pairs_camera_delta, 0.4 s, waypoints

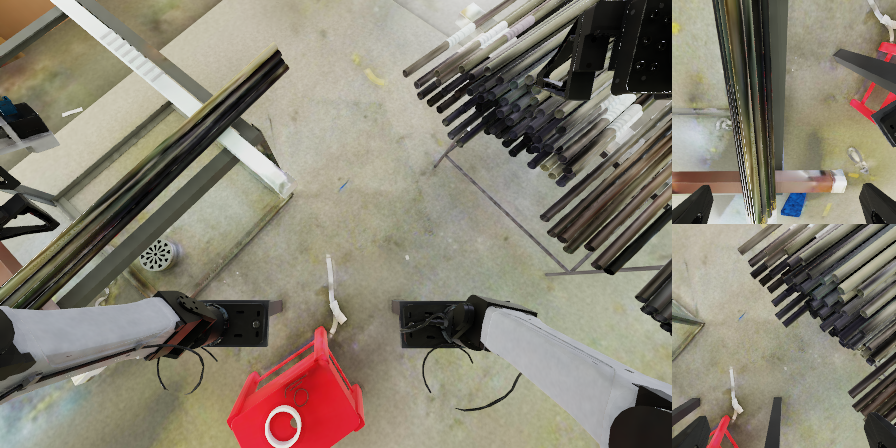R 264 -151 277, 0 -25 97, 100 0 0, 95. L -429 -29 376, 1 25 97, 76 62 -17, 94. Camera 539, -1 -23 -97

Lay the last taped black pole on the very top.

done
